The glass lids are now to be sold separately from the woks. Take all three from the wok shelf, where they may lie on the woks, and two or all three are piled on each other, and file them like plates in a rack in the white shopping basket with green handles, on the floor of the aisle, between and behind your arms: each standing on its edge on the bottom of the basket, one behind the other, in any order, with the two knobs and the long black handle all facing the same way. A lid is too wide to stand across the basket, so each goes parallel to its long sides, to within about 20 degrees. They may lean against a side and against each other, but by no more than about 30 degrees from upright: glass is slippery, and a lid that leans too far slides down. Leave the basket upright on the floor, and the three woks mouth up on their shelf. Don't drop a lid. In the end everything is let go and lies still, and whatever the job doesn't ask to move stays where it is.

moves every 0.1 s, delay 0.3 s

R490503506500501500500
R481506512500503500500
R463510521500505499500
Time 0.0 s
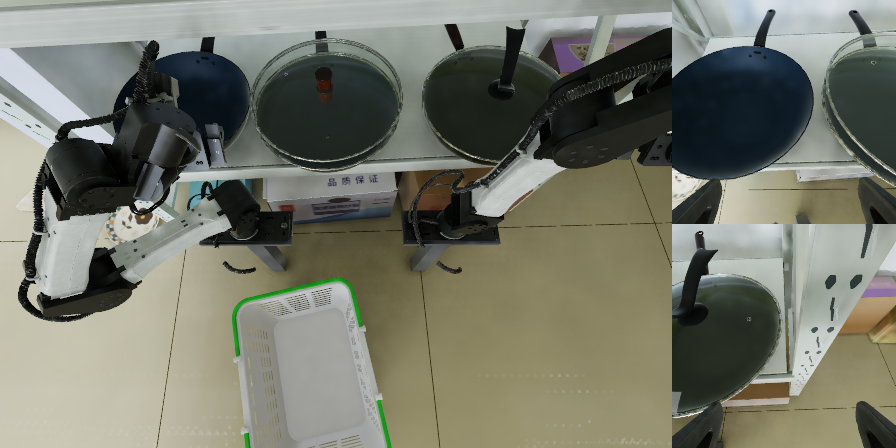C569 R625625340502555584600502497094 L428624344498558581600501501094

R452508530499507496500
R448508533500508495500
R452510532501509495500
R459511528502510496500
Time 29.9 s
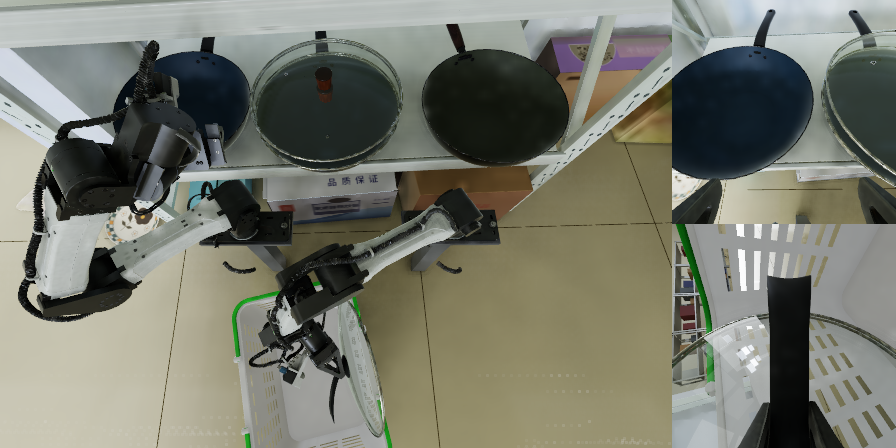C569 R491728232556538426476592530026 L428624344498558581600501501094

R499501500
R499502500
R499504500
R500505500
R501505501
R502505501
R502505501
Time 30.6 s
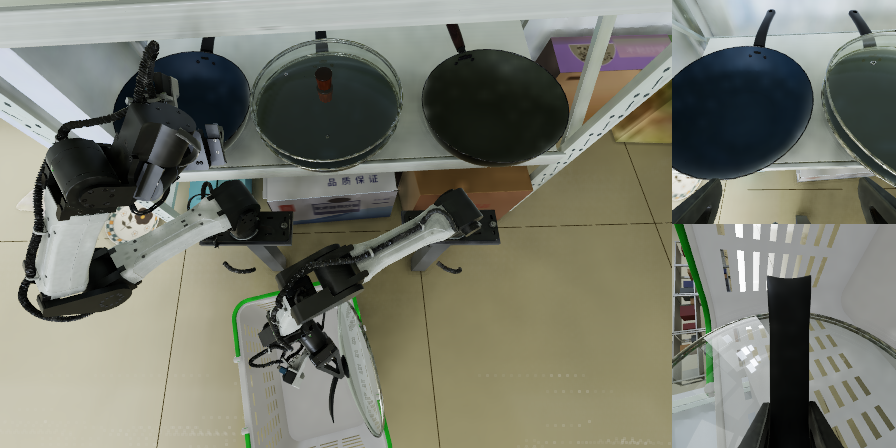C569 R491728232556538426476592530026 L428624344498558581600501501094

R502505501
R500500500
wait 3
R500500500500500500540
R500500500500500500540
R500503501501500501540
R498512503503497507527
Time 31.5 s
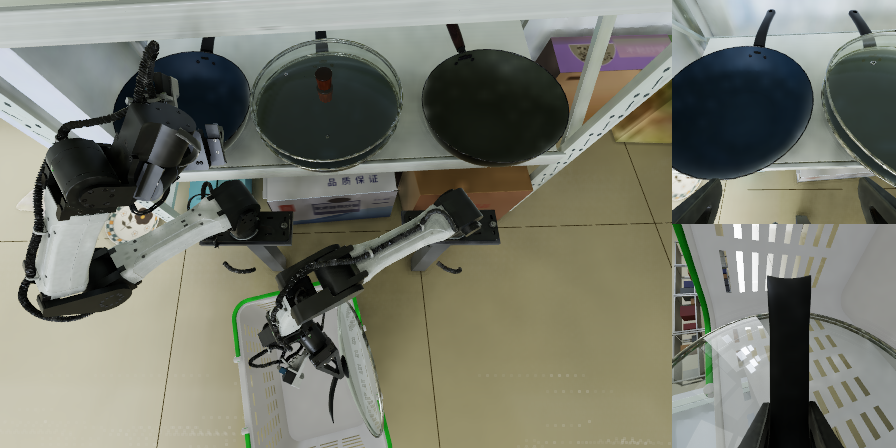C569 R491728232556537426478593530030 L428624344498558581600501501094

R498515504504496509521
R498515505504496509509
R498515505504496509500
R498514504504497508500
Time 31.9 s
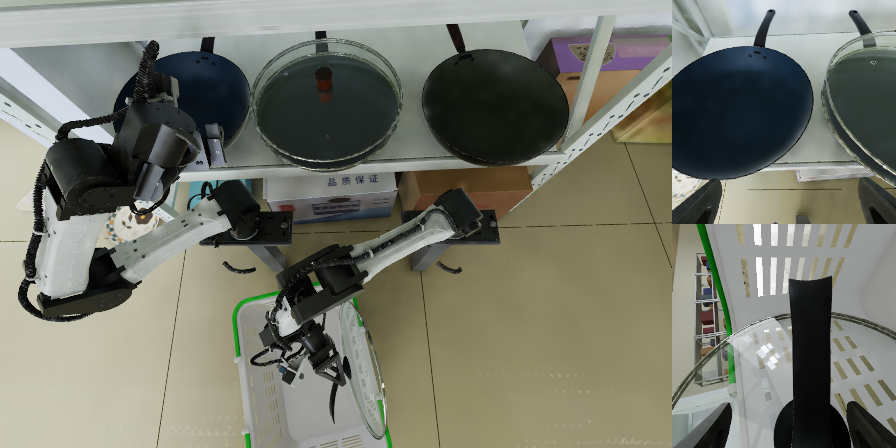C569 R491724231556530423486595527085 L428624344498558581600501501094

R498512503503497507500
R499509503502498505500
R500505502502499503500
R496499506503500502500
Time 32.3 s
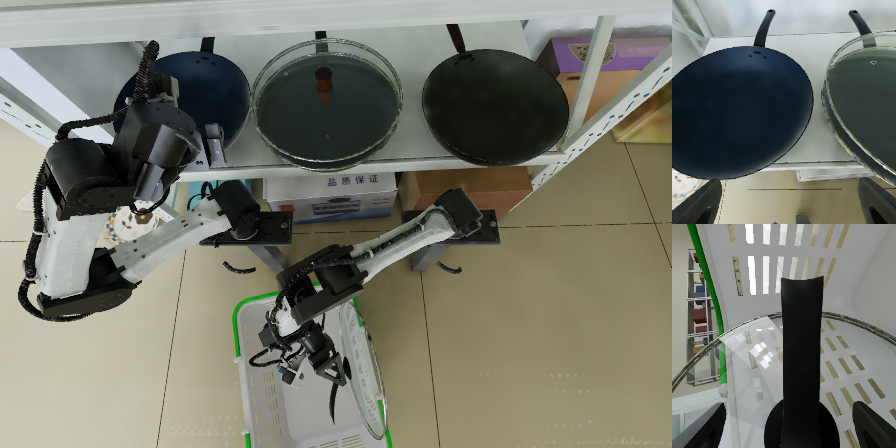C569 R491726231556534424481594529090 L428624344498558581600501501094

R493494510506501501500
R484485520511503501500
R475475527516504502500
R464460533524505505500
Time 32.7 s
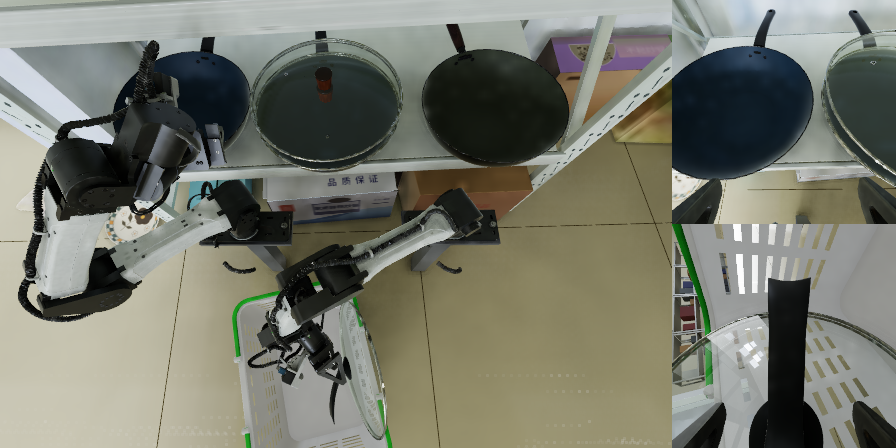C569 R490729232555539426476592531090 L428624344498558581600501501094

R460450536532506506500
R475450524538506507500
R492456513541507508500
R512466503542510509500
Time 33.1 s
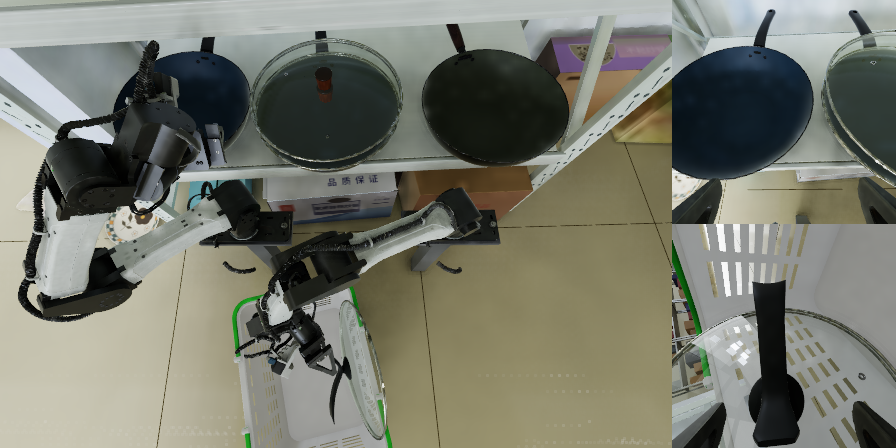C569 R482724240550554432470584545090 L428624344498558581600501501094

R523473493541513511500
R527476489539516517500
R523476489537520522500
R521473496533523527500
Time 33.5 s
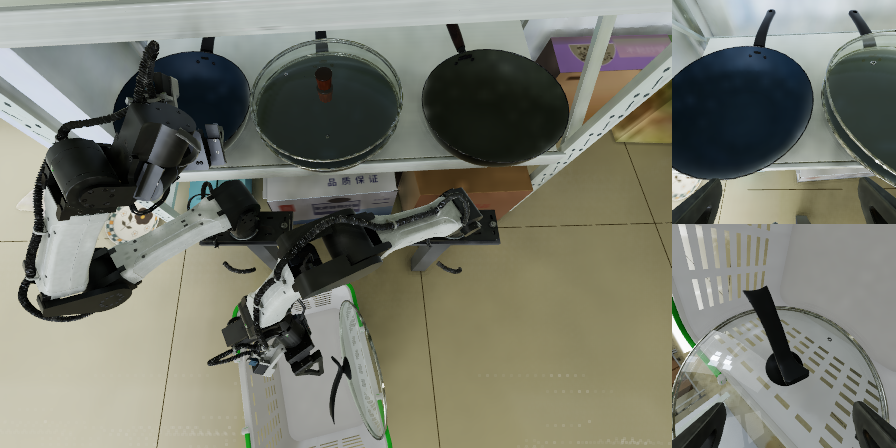C569 R480708242538583459462554575090 L428624344498558581600501501094

R520471501530525530500
R517466515527527533500
R513462524525528535500
R504455542522530537500
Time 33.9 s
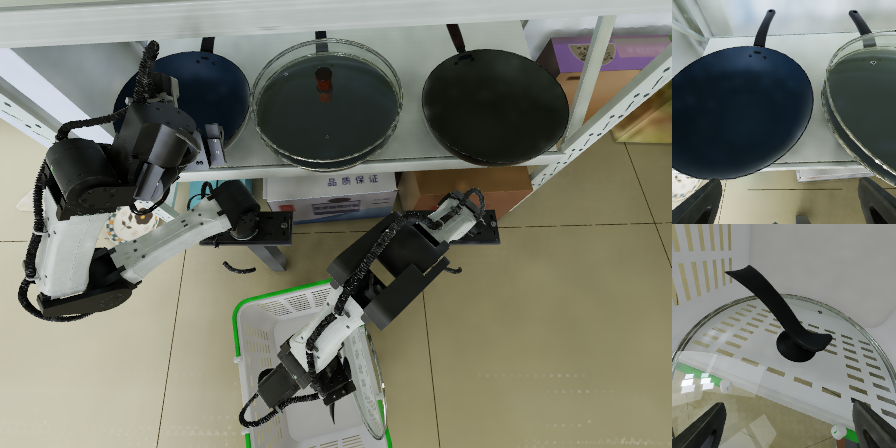C569 R493701237515598487463518591090 L428624344498558581600501501094

R498449557520531538500
R491445574519531535500
R486444582518530533500
R481444588517529531500
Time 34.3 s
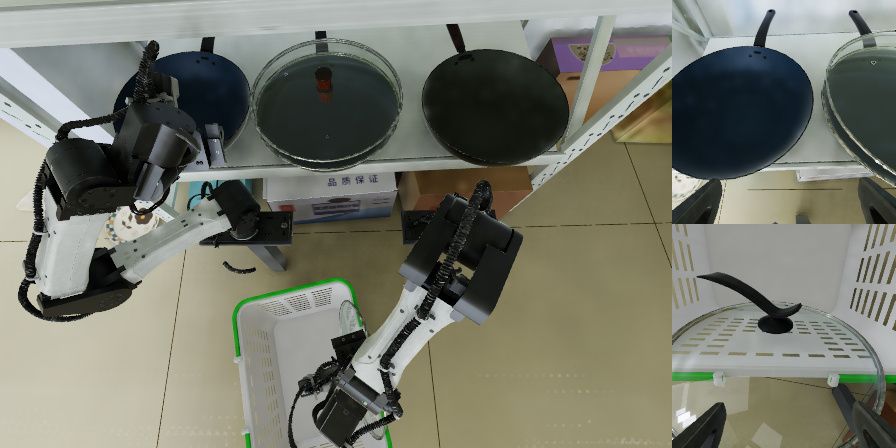C569 R500689243483598508480489597090 L428624344498558581600501501094

R479445592516528529500
R477444595516527527496
R477444593515525526500
R480445592515524524494
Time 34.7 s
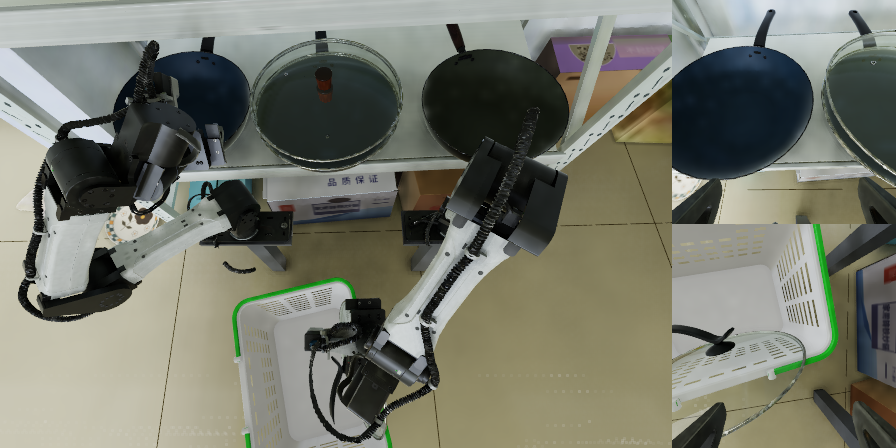C569 R496675261463590524507477597090 L428624344498558581600501501094

R483446592515524523500
R488447592516525521494
R492448591516525520500
R497451591516525519494
